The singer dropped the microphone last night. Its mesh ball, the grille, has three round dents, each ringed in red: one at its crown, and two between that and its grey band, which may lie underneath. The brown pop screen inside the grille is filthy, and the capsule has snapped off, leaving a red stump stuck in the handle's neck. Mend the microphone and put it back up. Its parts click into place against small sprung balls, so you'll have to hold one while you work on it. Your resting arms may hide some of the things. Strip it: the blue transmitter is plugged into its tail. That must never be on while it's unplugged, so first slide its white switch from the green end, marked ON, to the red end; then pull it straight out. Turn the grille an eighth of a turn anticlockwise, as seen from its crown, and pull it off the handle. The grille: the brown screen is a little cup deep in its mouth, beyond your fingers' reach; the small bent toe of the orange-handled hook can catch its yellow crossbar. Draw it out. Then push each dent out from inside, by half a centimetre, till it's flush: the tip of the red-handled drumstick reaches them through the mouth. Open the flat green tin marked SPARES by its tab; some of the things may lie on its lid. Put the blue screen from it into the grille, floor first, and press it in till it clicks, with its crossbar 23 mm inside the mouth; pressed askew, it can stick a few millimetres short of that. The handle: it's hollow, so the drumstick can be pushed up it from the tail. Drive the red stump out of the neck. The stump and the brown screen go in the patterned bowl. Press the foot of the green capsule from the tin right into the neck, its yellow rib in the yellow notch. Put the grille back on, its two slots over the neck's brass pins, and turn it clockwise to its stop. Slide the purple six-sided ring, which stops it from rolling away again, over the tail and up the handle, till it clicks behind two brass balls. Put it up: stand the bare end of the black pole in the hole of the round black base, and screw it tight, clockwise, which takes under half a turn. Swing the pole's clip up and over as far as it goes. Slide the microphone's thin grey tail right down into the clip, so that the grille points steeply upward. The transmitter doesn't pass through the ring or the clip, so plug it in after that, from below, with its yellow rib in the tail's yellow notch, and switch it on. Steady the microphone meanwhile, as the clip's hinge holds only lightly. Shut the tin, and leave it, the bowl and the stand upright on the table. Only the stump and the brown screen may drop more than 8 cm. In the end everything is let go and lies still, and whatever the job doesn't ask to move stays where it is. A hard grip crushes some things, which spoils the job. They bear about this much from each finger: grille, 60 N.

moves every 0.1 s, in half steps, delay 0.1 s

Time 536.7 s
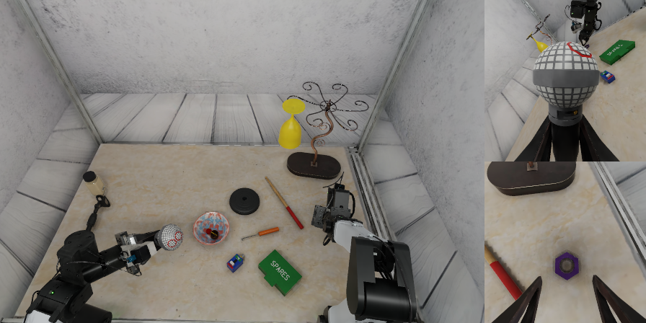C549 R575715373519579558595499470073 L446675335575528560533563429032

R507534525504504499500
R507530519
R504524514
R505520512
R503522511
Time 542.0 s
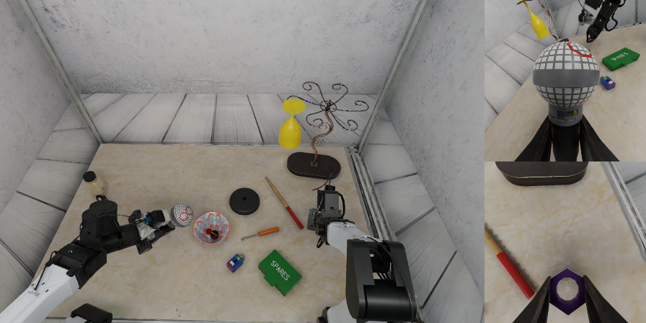C549 R568715371519579558597494476046 L451677348571545554542534416032

R436392519551486482490 L509476548469480493490
R436390519551488482490 L507480546467480492490
R435392516551488484490 L508484542467478492490
R434392512553488484490 L508486538464478494490
R433392507552490486490 L507486533464480494490
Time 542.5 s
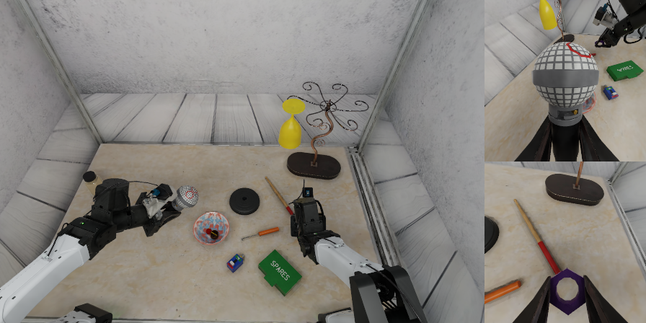C549 R551705367518566572598483492046 L455674358568553551552514416032

R432392505551490488490 L506486535464480494490
R432390505553490491490 L507488533464480494490
R432392503552490492490 L509490534464480496490
R456406508544496498490 L504492522472484496490
R455404505544496500490 L505492520472484496490
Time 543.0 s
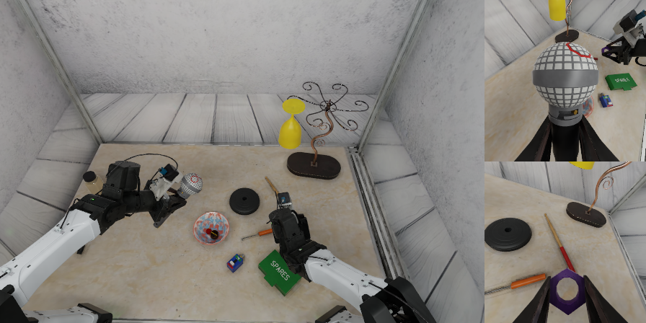C549 R538698364515554583596471502046 L457673365566560546559497419032

R446400501546496501490 L505494518470484497490
R425394493548490500490 L509492526466482496490
R444404498543494504490 L507492519474486497490
R451404498542496506490 L507494512472486496490
R443402496542496506490 L507494510470484497490
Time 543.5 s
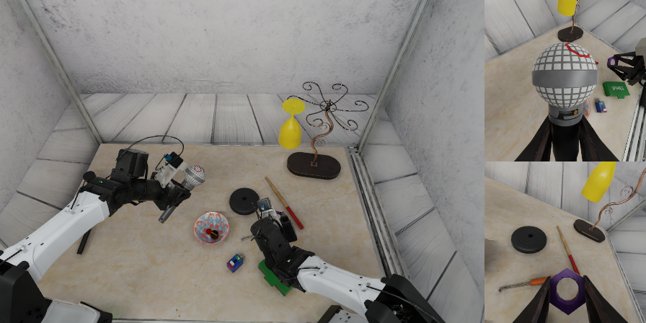C549 R526691361511542590592461507045 L459672370564565541564483425032

R424396488544490505490 L511492518466484496490
R439406495539494509490 L509494513472486496490
R443402496538496511490 L506496508470486495490
R435394493540494512490 L507498504466486494490
R417390486543490510490 L512494508464486494490
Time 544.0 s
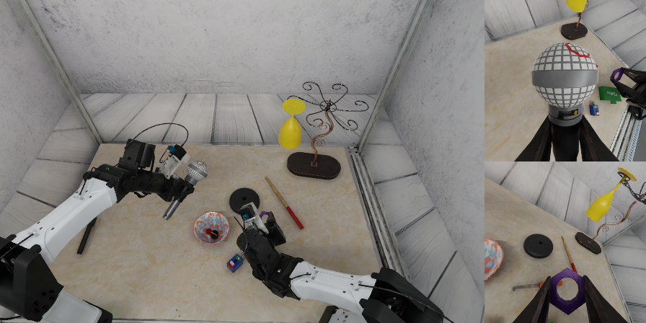C549 R514685357505529595585449511045 L461672374563570535570470435032

R436396492537494515490 L511494505470488495490
R439396488537494517490 L511496499468488495490
R436392485536494519490 L512496495466488494490
R419392476537488515490 L515496498462488493490
R438400484532492520490 L512496495468490495490
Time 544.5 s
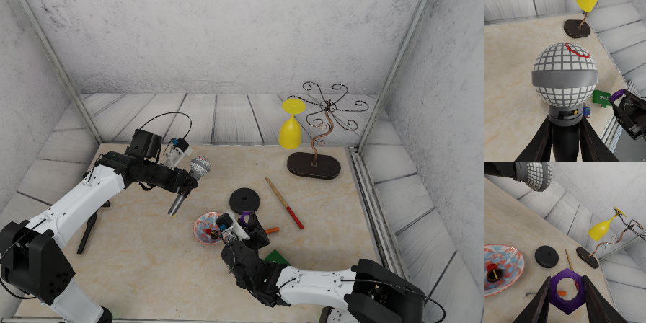C549 R499679352496517598578439514045 L464671377563573528573458446032

R442398483532492520490 L512498493466488494490
R439396480532492520490 L512498489464488496490
R423394471532488518490 L515496492460486494490
R442402477527492521490 L511498491468490495490
R444400477527492522490 L513502485466490494490
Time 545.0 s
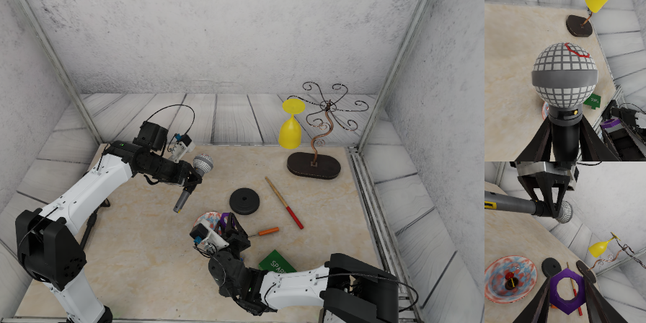C549 R487674348488507599572432514045 L466671379563574522574449457032

R443400475527490522490 L514502481462488495490
R427398466528486519490 L519498485460486494490
R446408472523488521490 L515498486466490494490
R448406470523488521490 L512502481464488496490
R444404469523488519490 L513502477462488495490
